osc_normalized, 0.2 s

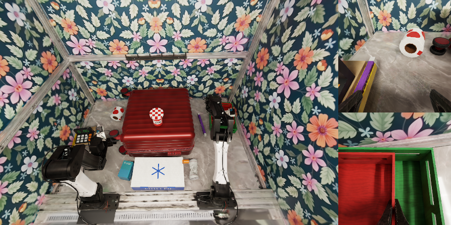R 474 -452 41, -10 -63 -77, -99 16 0, 4. L 371 348 79, 93 20 -31, 19 -98 -7, 94. Camera -135 -72 897, 64 0 -77, -2 -100 -2

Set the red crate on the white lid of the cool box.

[-0.003, 0.001, 0.138, -0.030, -0.069, -0.001, 1.00, 0.000, 0.000, 0.000, 0.000, 0.000, 0.000, -1.00]
